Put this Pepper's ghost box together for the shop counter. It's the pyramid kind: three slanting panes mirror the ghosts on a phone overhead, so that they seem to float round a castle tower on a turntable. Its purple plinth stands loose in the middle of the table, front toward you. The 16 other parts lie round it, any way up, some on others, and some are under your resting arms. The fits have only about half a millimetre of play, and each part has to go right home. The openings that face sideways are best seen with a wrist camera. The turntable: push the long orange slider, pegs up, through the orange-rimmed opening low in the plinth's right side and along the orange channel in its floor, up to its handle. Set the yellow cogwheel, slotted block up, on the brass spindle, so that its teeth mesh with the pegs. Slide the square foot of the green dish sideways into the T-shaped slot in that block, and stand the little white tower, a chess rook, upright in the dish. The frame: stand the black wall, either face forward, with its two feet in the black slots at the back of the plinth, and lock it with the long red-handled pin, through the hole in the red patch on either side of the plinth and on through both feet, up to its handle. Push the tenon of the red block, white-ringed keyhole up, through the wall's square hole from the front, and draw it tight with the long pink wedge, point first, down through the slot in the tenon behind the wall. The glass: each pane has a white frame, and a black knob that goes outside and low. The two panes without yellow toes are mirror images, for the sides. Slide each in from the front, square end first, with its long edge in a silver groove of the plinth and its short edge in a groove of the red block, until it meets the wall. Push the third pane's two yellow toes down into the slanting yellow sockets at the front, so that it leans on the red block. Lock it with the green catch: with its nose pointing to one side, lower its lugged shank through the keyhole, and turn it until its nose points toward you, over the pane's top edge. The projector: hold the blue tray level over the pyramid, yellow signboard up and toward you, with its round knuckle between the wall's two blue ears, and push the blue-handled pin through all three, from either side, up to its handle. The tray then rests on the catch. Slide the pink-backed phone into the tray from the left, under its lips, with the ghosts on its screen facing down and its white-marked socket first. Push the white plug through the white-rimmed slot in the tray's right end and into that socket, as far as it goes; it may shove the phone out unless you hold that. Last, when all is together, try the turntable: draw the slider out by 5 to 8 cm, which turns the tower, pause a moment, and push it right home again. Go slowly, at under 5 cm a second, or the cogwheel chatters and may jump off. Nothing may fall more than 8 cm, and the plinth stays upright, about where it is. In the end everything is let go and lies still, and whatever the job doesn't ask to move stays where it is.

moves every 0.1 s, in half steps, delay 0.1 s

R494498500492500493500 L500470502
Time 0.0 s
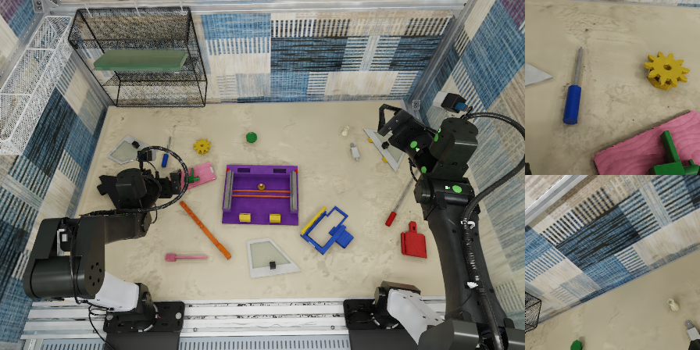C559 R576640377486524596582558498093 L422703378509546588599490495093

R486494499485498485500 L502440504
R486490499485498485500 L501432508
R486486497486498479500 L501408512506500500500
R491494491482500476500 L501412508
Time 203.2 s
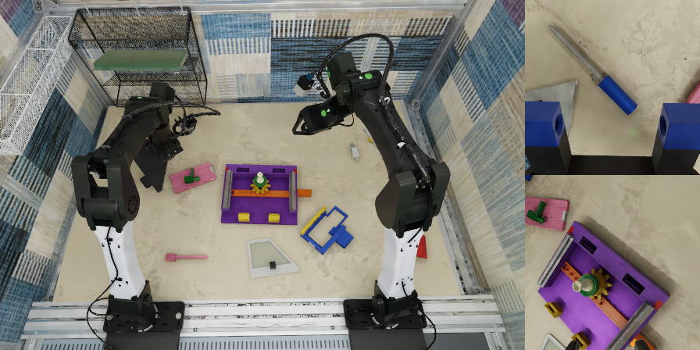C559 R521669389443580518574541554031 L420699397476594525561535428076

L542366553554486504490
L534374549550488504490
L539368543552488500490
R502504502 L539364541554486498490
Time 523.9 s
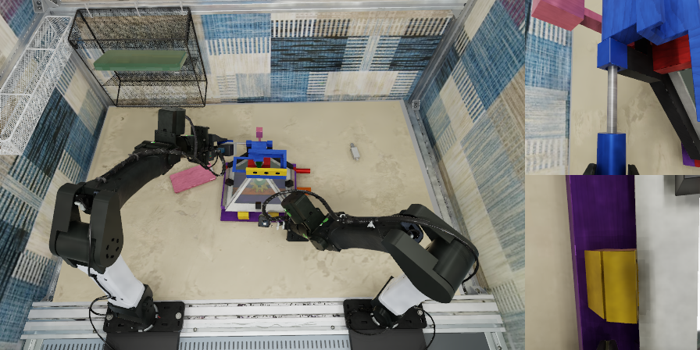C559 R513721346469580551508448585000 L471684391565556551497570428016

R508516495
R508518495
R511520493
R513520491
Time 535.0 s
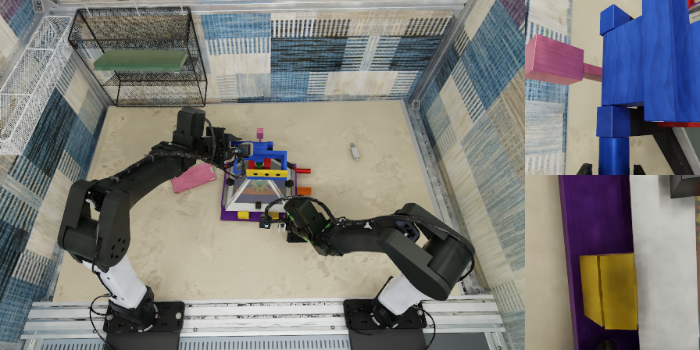C559 R513721347465575556511444582000 L482686390564557551497568427027

R513518487492500493500 L498482500
R513516487492500493500 L496478502
R513516487492500493500 L496478502
R507498492494500494500 L482474501504496500500
R502480498494500496500 L468468497504494502500
R506472494494500494500 L465464489504494502500
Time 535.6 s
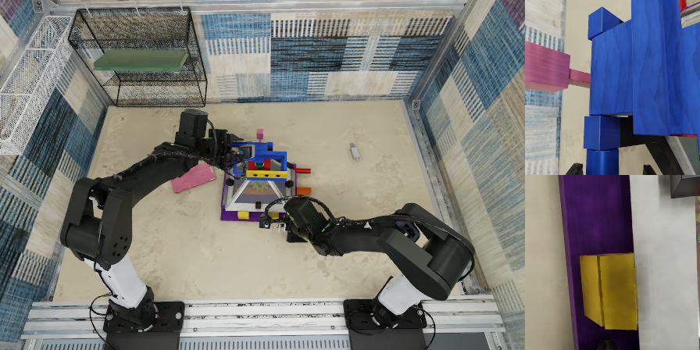C559 R513721347466576555511444582000 L482686389565557550497568427033

R507466491 L463468483
R503458490 L464476477
R496450496504500506500 L462486471
R486440501505500510500 L445494464492498505500
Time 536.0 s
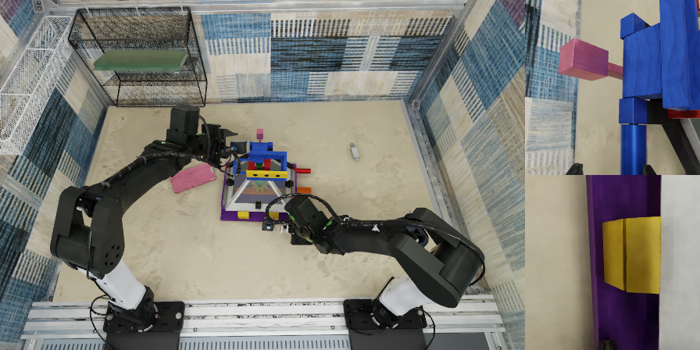C559 R518722343473582550506450586000 L479679389565554553499571429033

R471426512511500517500 L431500456486498505500
R456412527516502525500 L418526465475496506500
R447406540518502529500 L414548475467492505500
R440402547520502532500 L415568481461492505500
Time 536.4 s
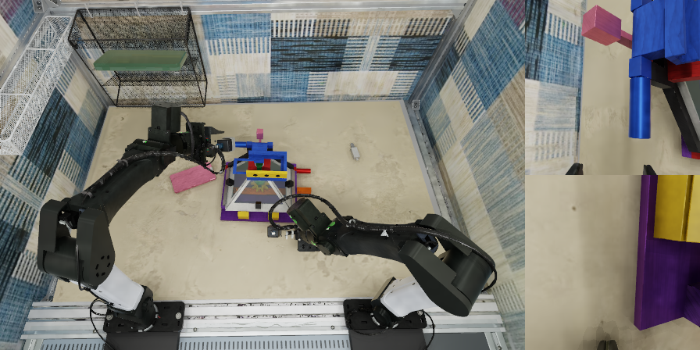C559 R523723338479588544503456590000 L470675387563555555501570428033

R434398553519502534500 L417568483460492503500
R434396553519502534500 L419570486458492501500
R432394553517502533500 L423570482456492499500
R428384552513502535500 L426570476456490497540
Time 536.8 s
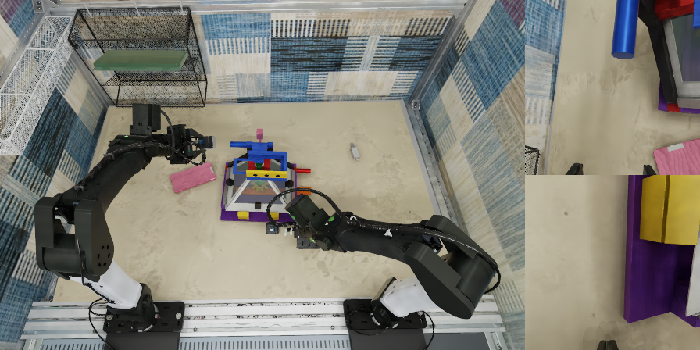C559 R522720339481589542503458591000 L454682387558564550507557418033

R426372554509502537500 L426570470456490493540
R430384551513502535500 L452556470466496493540
R436388549511504535500 L456552470466496493521
R441380541505504533500 L454554468467494491512
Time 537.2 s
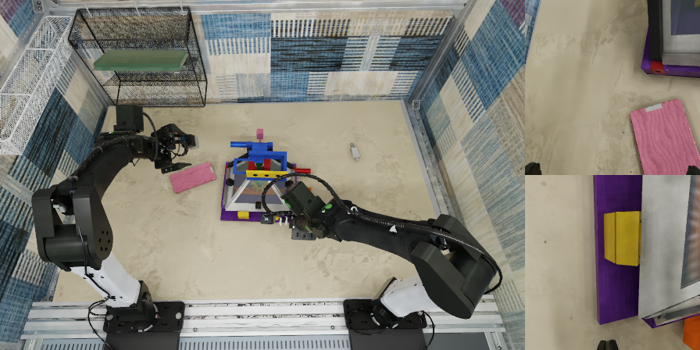C559 R518712341479590539505461592000 L442689387557570544515543411086

R436356545499506534500 L444562468463492487500
R438368545505504535500 L454556468469494490500
R443374538499504532500 L455558466469494490500
R458412525500502526500 L478540468477498490500
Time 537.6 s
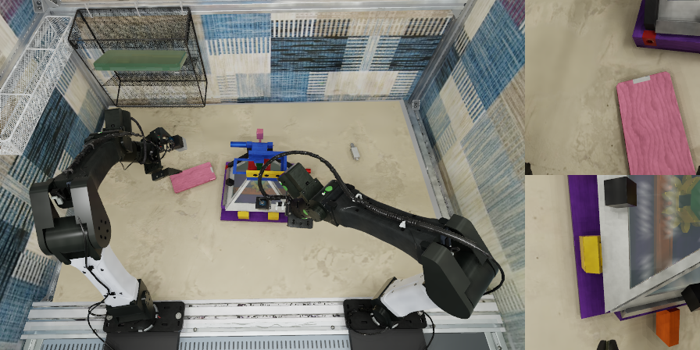C559 R515701344476591534509467594000 L433695385557572539522532408092

R451396530500504530500 L469546465473494486500
R447382534497506534500 L453556460467490483500
R445372538497506534500 L445564458465488481500
R440372543497508538500 L442566449462486477500
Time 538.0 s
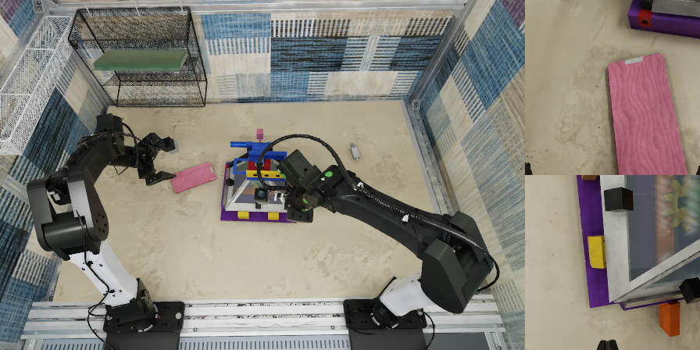C559 R514695343476593527511475596000 L429698384558573537527525407092

R441382539493508538500 L446562444464486473500
R445398536495508536500 L458552449468488475500
R436398545493508542500 L481536456475494480500
R432394553490510545500 L505520466481500484500
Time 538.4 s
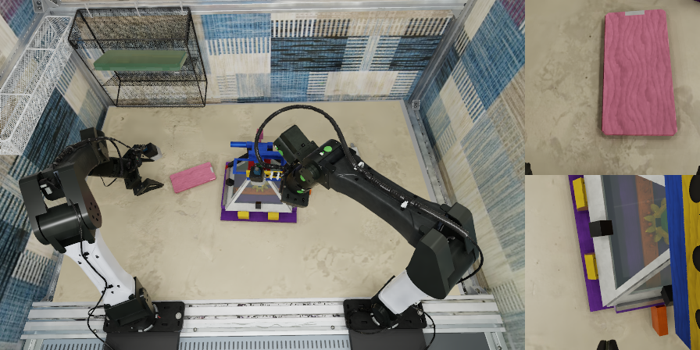C559 R510684347471594518518487597000 L415708379561572534540509409092

R422386570488514551500 L514510473487504489500
R420382576486514555500 L516510477487504491500
R431396557492510548500 L514512477487504491500
R435396555488510549500 L514514477487502491500
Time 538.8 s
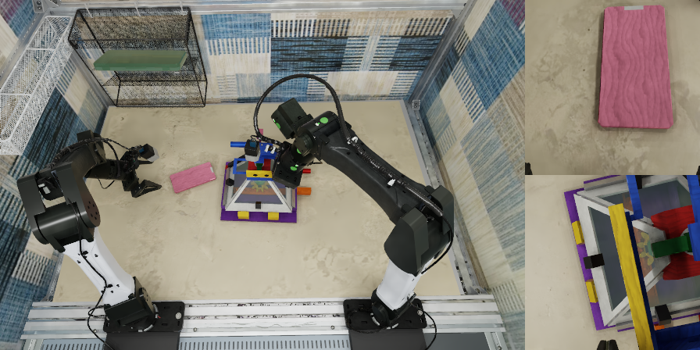C559 R503676356461592508528503596000 L415708378562571533540507409092

R439392557484512551500 L512514479489502493500
R438384569481514557500 L509510483492502495500
R448390572479518559500 L507508489494502496500
R462412555474516554500 L505506490
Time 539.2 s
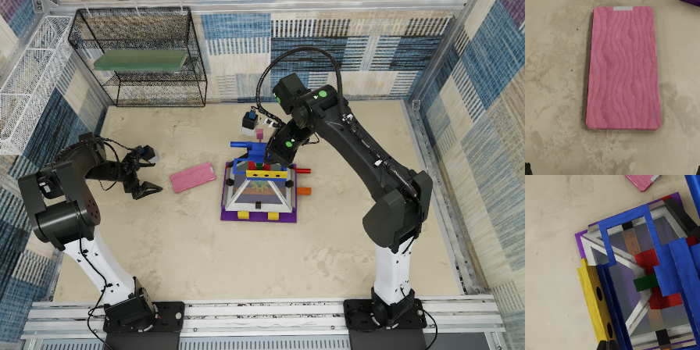C559 R498669365449586499535522591000 L416709377564571529539502408092

R470432544470516550500 L502506494
R484464529471514542500
R492482519475514534500
R493486515482512531500
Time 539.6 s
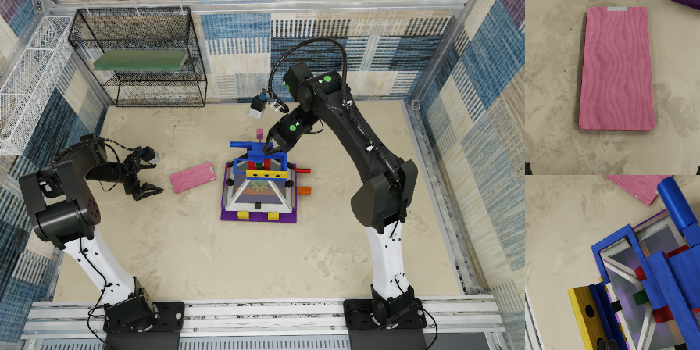C559 R499669370438577487541546579000 L417709376565570528539500408092

R491482517492508527500
R486476521500508528500
R486476523504506526500
R484472525508506525500
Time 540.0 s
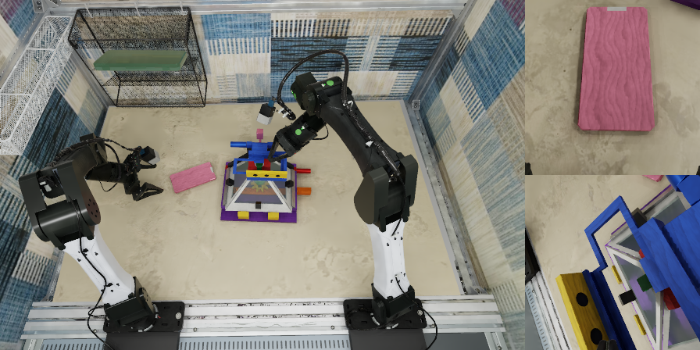C559 R502675368436573477545560566000 L417709376566570528539500408092

R482460531516504525500
R481460533518504525500
R483462533518504524500
R485462533518504524500
